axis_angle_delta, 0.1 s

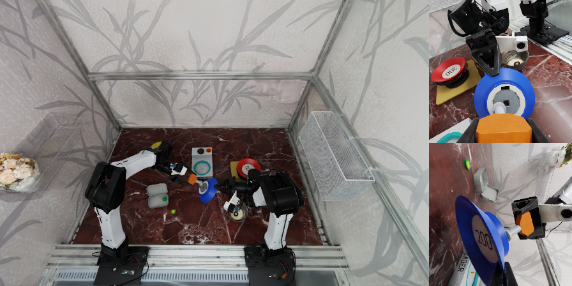R 273 -86 102, 9 99 -8, 3 8 100, 3. L 295 32 134, -30 -89 -34, -90 39 -21, 45. Camera -107 -85 905, 63 1 -78, 1 -100 -1

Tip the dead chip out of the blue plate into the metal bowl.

right position: 0.0 0.0 0.0; gripper: 0.0
left position: -1.3 -0.2 -0.9; rotation: 0.26 0.93 -0.26 3.8; gripper: 0.0
